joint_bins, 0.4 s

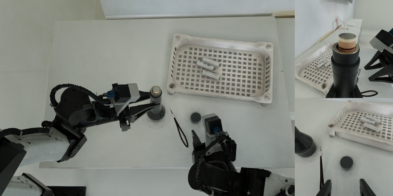R joints 77 73 16 7 47 45, 175 -97 49, 81 26 -52, 27 -96 -5, 42. L joints -33 90 18 65 42 5, 232 26 139, 25 -96 -9, -97 -25 -1, 21. Camera 1 4 853, 31 5 -95, 1 -100 -5

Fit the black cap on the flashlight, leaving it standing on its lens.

128 136 123 133 128 127 113 128 142 126 143 128 128 0
